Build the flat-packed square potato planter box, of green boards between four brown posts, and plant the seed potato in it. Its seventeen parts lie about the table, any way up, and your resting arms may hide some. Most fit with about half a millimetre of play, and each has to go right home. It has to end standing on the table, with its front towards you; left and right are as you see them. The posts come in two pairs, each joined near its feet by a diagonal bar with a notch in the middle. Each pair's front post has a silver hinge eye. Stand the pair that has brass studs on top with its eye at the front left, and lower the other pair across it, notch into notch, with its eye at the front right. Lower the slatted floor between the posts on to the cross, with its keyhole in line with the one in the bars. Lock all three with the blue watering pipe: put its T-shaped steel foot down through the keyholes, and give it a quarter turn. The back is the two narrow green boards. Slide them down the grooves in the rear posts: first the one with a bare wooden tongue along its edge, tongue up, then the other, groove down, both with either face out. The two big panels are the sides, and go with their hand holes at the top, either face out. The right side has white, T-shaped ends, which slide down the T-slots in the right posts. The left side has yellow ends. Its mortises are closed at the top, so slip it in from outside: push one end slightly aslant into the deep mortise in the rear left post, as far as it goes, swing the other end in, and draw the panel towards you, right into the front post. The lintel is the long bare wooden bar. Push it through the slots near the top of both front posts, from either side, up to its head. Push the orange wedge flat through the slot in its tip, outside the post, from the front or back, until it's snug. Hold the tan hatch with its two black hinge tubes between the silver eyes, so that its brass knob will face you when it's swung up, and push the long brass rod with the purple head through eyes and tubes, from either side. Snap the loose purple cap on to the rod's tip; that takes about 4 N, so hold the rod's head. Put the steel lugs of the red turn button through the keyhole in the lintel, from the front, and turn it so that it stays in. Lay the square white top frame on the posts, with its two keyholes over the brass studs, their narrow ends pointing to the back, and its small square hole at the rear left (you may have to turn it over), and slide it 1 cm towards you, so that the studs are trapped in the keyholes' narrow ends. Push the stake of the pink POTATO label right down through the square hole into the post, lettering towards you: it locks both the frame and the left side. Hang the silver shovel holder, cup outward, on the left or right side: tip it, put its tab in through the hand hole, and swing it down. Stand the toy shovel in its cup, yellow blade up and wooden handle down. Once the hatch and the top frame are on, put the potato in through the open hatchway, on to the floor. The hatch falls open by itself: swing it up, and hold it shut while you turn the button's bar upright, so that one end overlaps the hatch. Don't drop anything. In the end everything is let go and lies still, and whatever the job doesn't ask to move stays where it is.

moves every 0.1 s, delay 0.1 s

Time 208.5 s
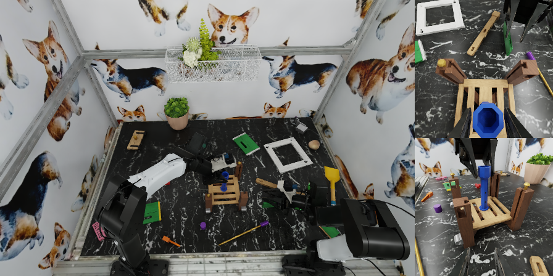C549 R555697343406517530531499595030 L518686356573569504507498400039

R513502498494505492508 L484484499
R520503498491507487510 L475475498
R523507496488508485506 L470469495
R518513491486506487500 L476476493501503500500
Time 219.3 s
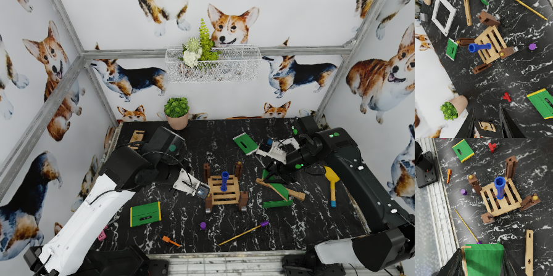C549 R547655340436577502527520594047 L486642331537585538455552428029

R454473507504488518490 L507501496516500512500
R456475507504488517490 L507501497516499510500
R454475508505488518490 L510503499517499510500
R452476509505487519490 L513504500518499511500
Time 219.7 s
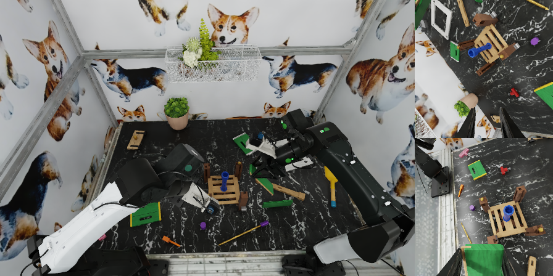C549 R535649341427568496513520597047 L492643326531583546443555439029

R456479508504488518490 L513503502517499509500
R454485509505487518490 L517506504517499510500
R451491509506487519490 L520508506519499510500
R457494507505488518490 L517506506517499509500
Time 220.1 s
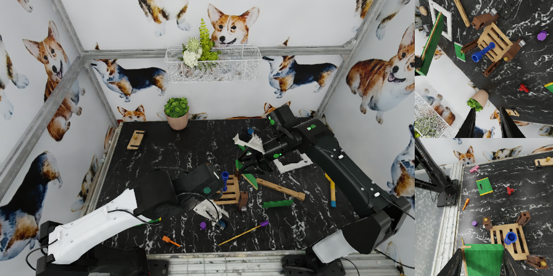C549 R524645343419558490499517599047 L499646323526579555434556451029

R470496506503492514490 L522508507518501510500
R483498506501495509490 L526508510520501510500
R489499504500497506490 L520505510517500508500
R491500503500497505490 L523508512517502509500
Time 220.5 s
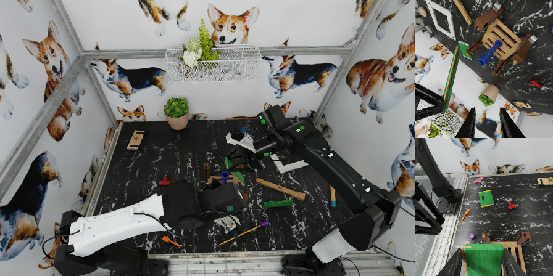C549 R516643344415551486492512599047 L508651323520573565426555462029

R492501503500497504490 L521505514517503508500
R492501502499497504490 L522506514517503509500
R494502501499498503490 L521506513515503509500
R496501500 L517504512514503507500
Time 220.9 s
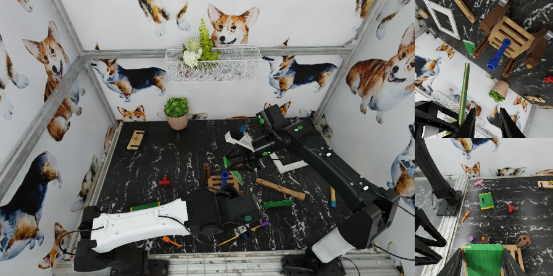C549 R515643344414549485490512599047 L516655325517567572419552472029

R498501499 L512502512512502506500
L508500511511501505500
L507500509509501504500
L506500508508501504500
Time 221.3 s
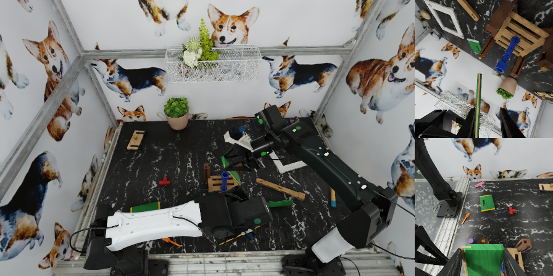C549 R514643345413547484489512599047 L521657328517562577416550478029

L504501507508501504500
L504501507508500505500
L504502507508500505500
L502501506507500504500
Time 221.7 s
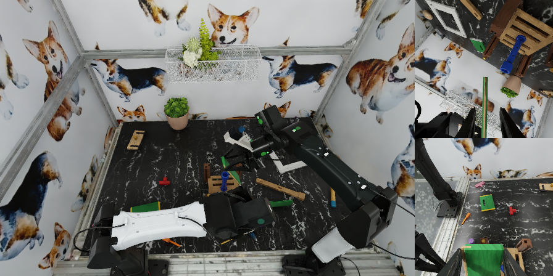C549 R514644344413547484489512599047 L524658329517559579415549482029

L499499505505499503500
L497498503505499502500
L496498503504499502500
L496498503504499502500
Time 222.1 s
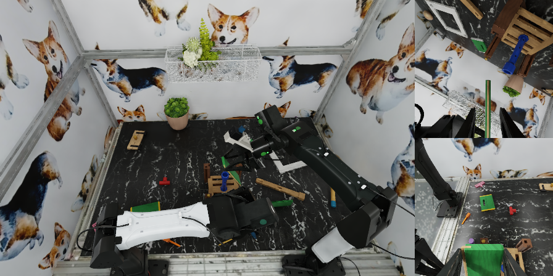C549 R514644344413547484489512599047 L525658330517558580414548484029

L495498503504498502500
L495498502503499502500
L497499501
L498499501
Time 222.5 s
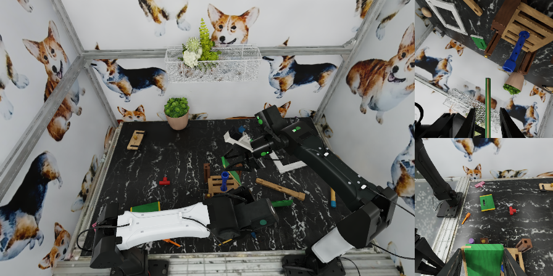C549 R514644344413547484489512599047 L524658330516556581413548484029

L499499500
hold
hold
L500504510
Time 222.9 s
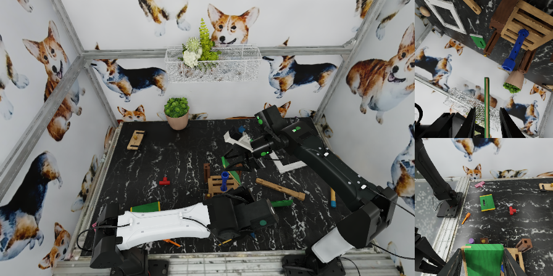C549 R514644344413547484489512599047 L524658331515555582413547485029

L501508517499499500500
L501509519
L503508519
L505511516
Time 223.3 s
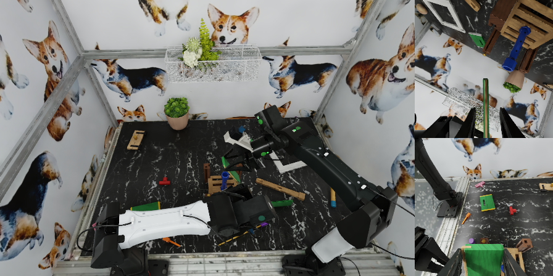C549 R514644344413547484489512599047 L524660334514555583413546484029

L506510510
L506511510
L506511510
L505512511
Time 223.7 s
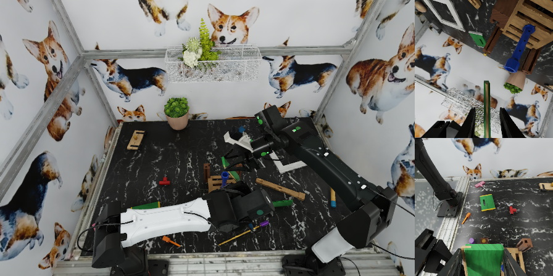C549 R514644344413547484489513599047 L524661337515554583413547485029

L505512511
L506512510
L506511510
L505511509
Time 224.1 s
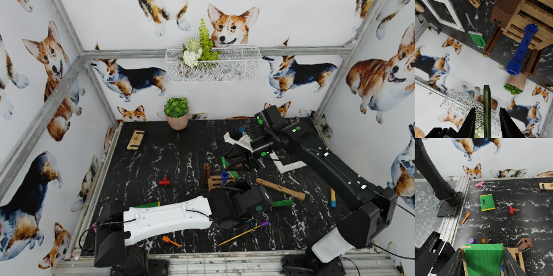C549 R514644344413547484489513599047 L525663340514554583413547484029

L504509507
L504508505
L503507503
L503508503
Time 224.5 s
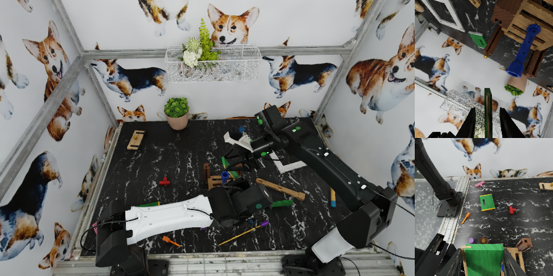C549 R514644344413547484489513599047 L525663341515554583413547485029

L502507503
L502507503
L502506503
L502504501
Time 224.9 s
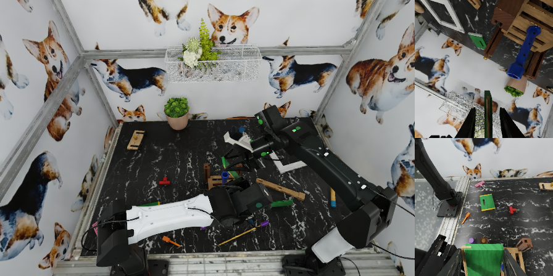C549 R514644344413547484489513599047 L525664342515555582413547484029

L501502500
hold
hold
hold
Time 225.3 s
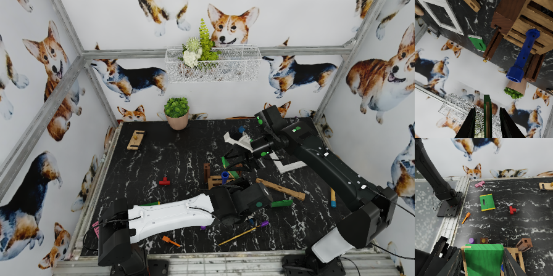C549 R514644344413547484489513599047 L526665342515556581413547484029

L499499500501500500472
L499499500501500500472
L499499500501500500490
L499499500500500500494
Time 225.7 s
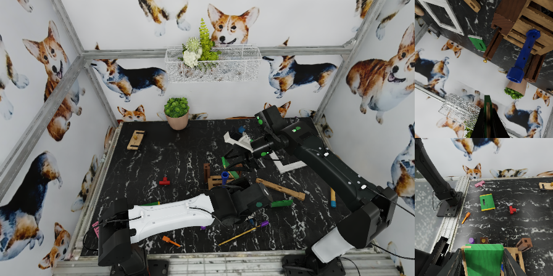C549 R514644344413548484489512599047 L526666342515556581413547484008

L499499500500500500494
L499498500500500500494
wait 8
R500499500500500500514
R500499500500500500514
R505497501500500500513
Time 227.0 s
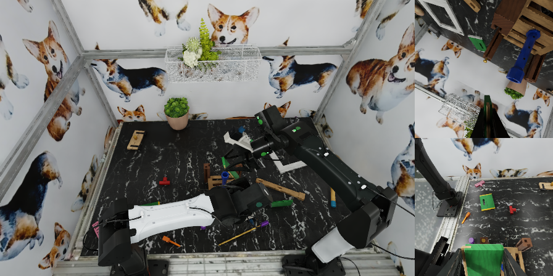C549 R514644344413548484489513599052 L526666342515556581413546484008

R510495502
R514492503 L501498500
R516489504 L501498500
R515490503 L501498500
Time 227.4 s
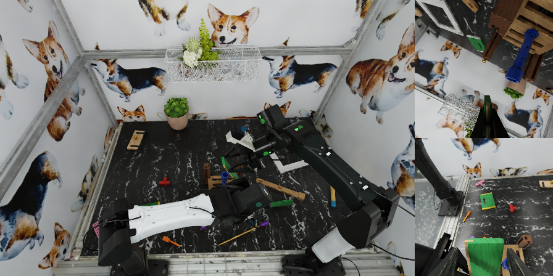C549 R517643345414548485490513599059 L525666342515557581412546484008

R512494501 L501498500
R510497501 L501498500
R509497502 L501498500
R509497503 L501498500
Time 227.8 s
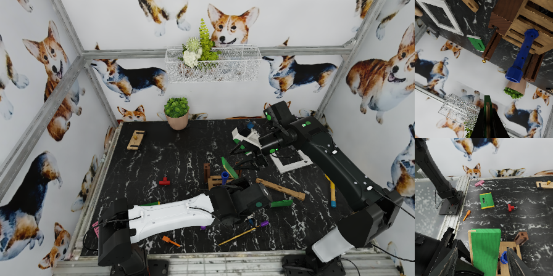C549 R520640345413548485490512599059 L525666342515556581412546484008

R508498503 L501498500
R506501503
R503503504
R501504504
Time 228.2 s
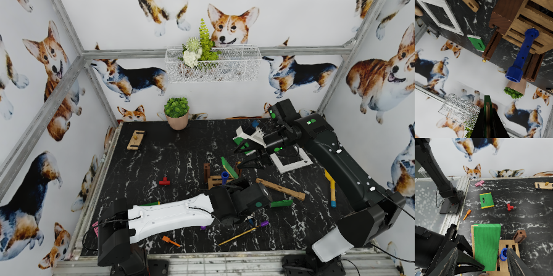C549 R523638345413548485490511599059 L525666342515556581413546484008

R500504505
R500504506
R499503506
R499504505
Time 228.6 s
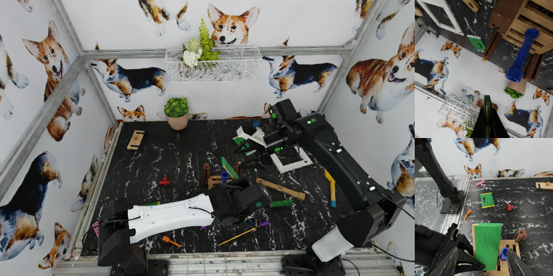C549 R523638345413548485489512599059 L525666342515556581413546484008

R499503503
hold
hold
hold
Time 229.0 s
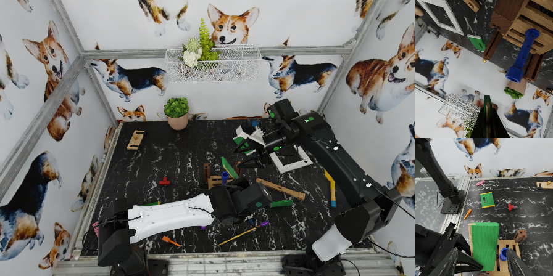C549 R523639346413547484488513599059 L525665342515556581413546484008

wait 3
R509512500501500501500
R519524499502500501500
R526535497503500501500
R521524494505499502500
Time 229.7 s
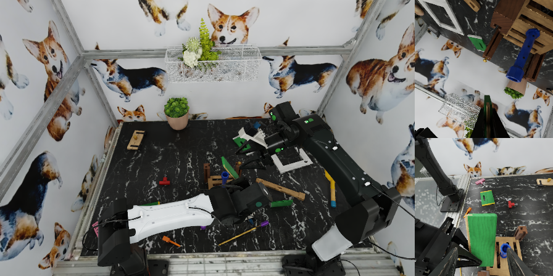C549 R526645347413547484490515598059 L526665342515556581413546484008

R519519492509498504500
R520519492510497505500
R525527492509498504500
R520522494508498503500
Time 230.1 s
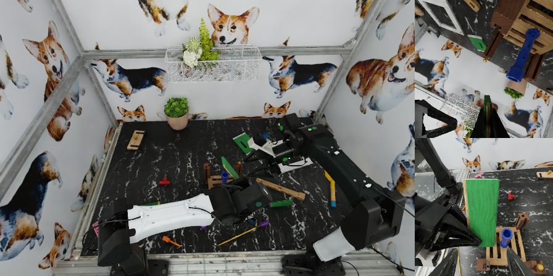C549 R534654346413546485490513599059 L526665342515556581413546484008

R519523493508497503500 L502491504496498497494
R521524492508497504500 L504482509492497495494
R525530491507497504500 L505477513489495493494
R520524490506498503500 L503492510489496498494
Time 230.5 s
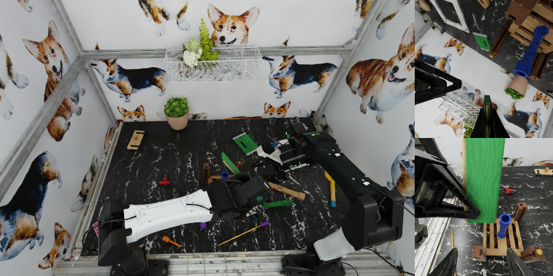C549 R541662346412545488490508599059 L527657344519556580418554482008

R519524489506497503500 L501508506486497502494
R520528489505497502500 L500516505484497503494
R525534488503497502500 L501511508483496501494
R520529490501497502500 L499510506486496501494
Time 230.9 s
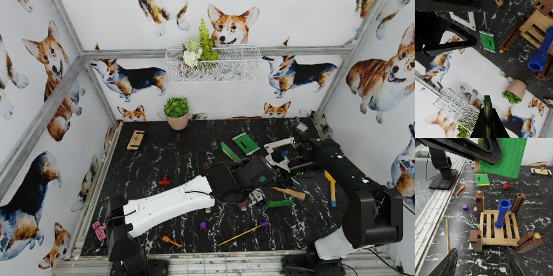C549 R548670346410544491490500599059 L529650348520562576423558473008

R510519489500497502500 L499510507483495499494
R501508488500497501500 L499513508479494498494
R498503488498497501500 L500515512476492495494
R498502489497498500500 L499518512474491494494
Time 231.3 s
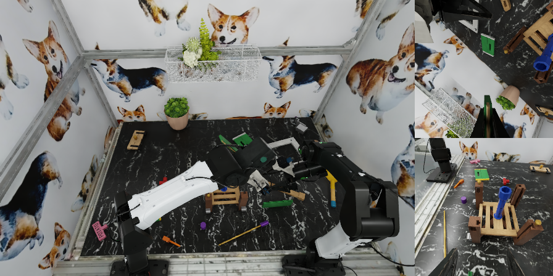C549 R553676346410543492489497599059 L530645353522569569431561461008

R498501489496499500500 L497526509473491494494
R498501489496499500500 L498530507472491494494
R498501490496499500500 L497535506471491494494
R498500492 L498536506471490493494
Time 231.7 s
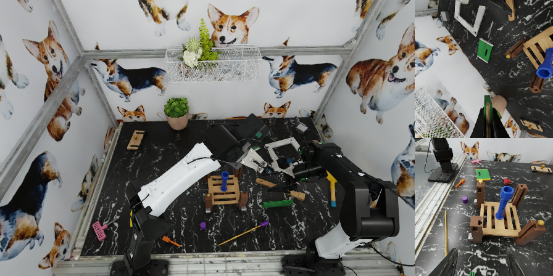C549 R553676345410543490488498599059 L529644359525578558445561442008

R499499496 L499539505471490493494
R500499498 L499540504471489492494
L500542503471489492494
L500542504471489491494
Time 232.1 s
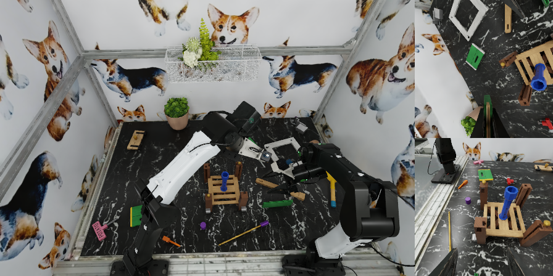C549 R552676343410542489488500599059 L528648364530585543461552424008

L501543505472489491494
L502543506472488490494
L504544506473488490494
L505547506472488489494
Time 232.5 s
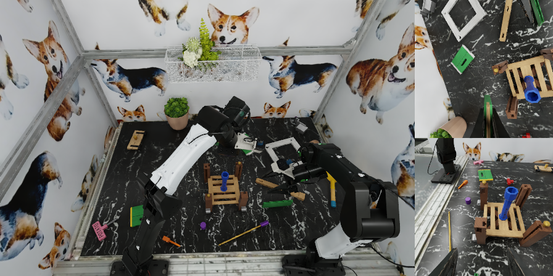C549 R552676343410542489488500599059 L526655368536589530478539411008

L506550507472488489494
L508549509473488488494
L509540506479492491494
L510536504481493492494
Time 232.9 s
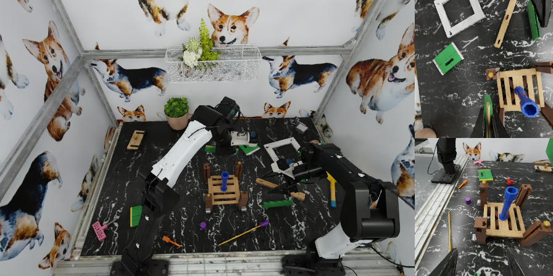C549 R552676343410542489488500599059 L525664372542589516495521402008

L510534502483494493494
L508535502483495493494
L506536502484495495494
L505534501487497497494
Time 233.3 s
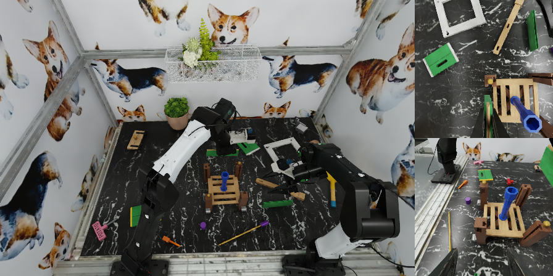C549 R552676343410542489488500599059 L526668374549587510503510401008

L505532500490499498494
L505531498491501499494
L504530498492501500494
L503528498493501500494
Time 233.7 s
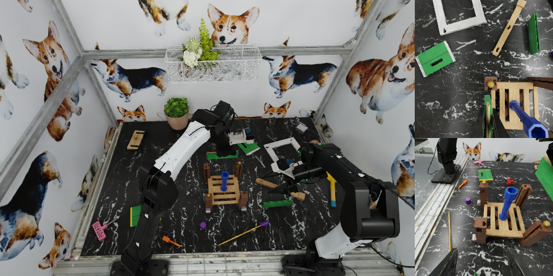C549 R552676343410542489488500599059 L527672375551586508507505400008

L502528498493501500494
L501525497493501500494
L501520497494501500494
L501517496494501500494
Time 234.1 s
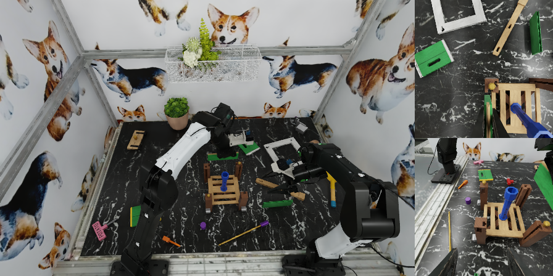C549 R552676343410542489488500599059 L527675376551586507507504400008

L501517495494501500494
L500517494493501501494
L500515495494501501494
L500511497496501501494
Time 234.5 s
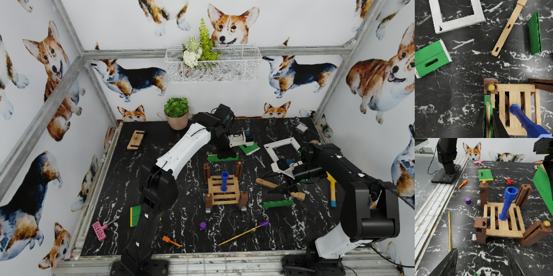C549 R552676343410542489488500599059 L527677375552585505507502400008

L500510497497501501494
L499507498
L499505498
L499502499
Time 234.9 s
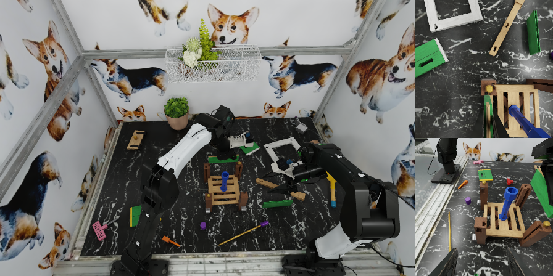C549 R552676343410542489488500599059 L528679375552586503506499400008

hold
hold
hold
hold
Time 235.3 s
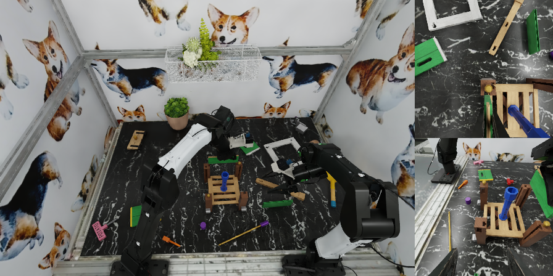C549 R552676343410542489488500599059 L527679374551586502506499400008

hold
L500502500
L500505500
L501508500
L503507502501501499494
L504501504503501498494
L504497504503501497494
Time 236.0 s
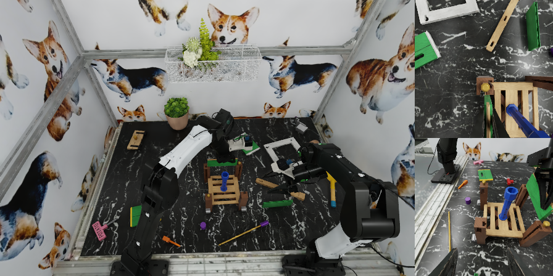C549 R552676343410542489488499599059 L527683373549587500506496400008

L504497503503501498494
L503496503502501498494
L503496503503500498494
L503496502
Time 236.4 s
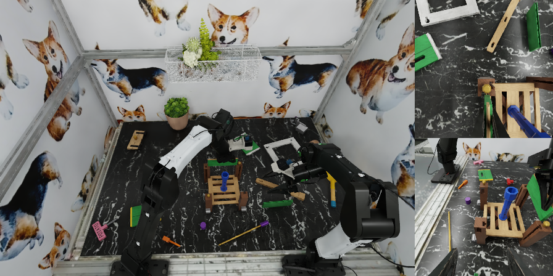C549 R552676343410542489488499599059 L527683374550586500505497400008

L503496502
L501494500
L501492500
L501493499
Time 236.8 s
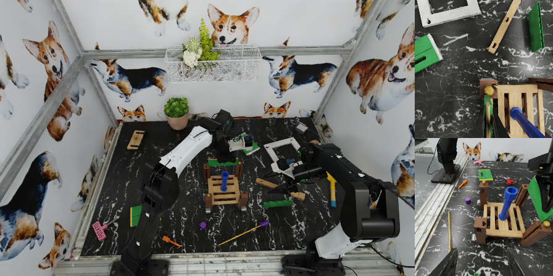C549 R552676343410542489488499599059 L528684375551586501505498400008

L501493500
L500493499
L500493499
L500494499
L500496499
hold
L500502500
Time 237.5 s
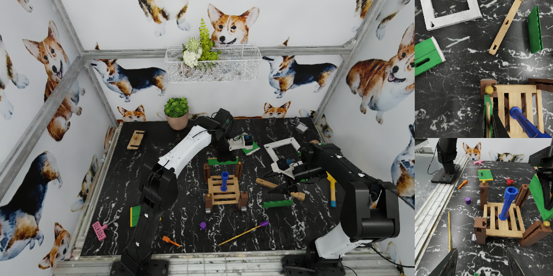C549 R552676343410542489488499599059 L528682375552585502505499400008

L500502500
L501502500
L501502500
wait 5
L500504500499500501494
L500507500498500502494
L500510500
L500512500
L500513500
L499513500
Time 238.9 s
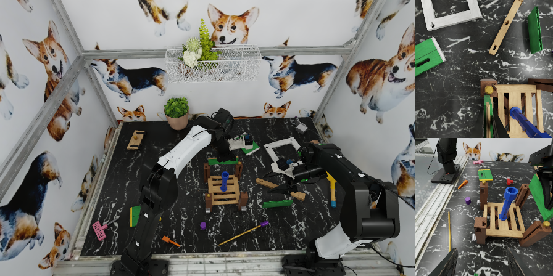C549 R552676343410542489488499599059 L527682375552585502505499400008

L499513501
L499513501
L500512500
L500512500
L499512501
L499511501
L499507500
L500503500
hold
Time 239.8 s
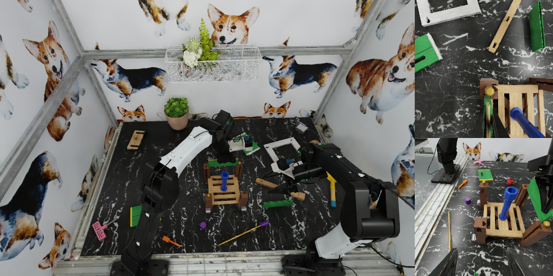C549 R552676343410542489488499599059 L527685375551586501505498400008

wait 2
L499506500
L500513500
L500519500
L500519500
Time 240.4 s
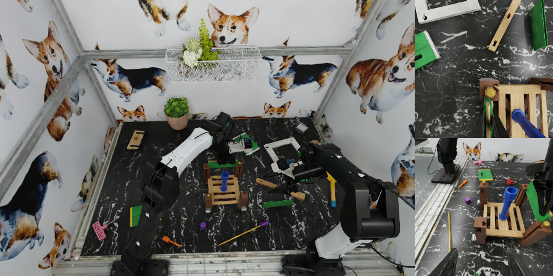C549 R552676343410542489488499599059 L527688375550586500506497400008

L500519501
L500522500
L499524500
L499523500
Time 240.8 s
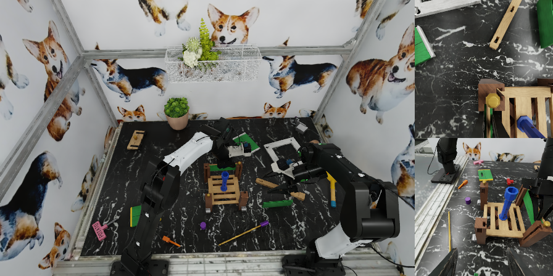C549 R552676343410542489488499599059 L528695375551586500505497400008

L499518500
L500511500
L500509500
L500509499
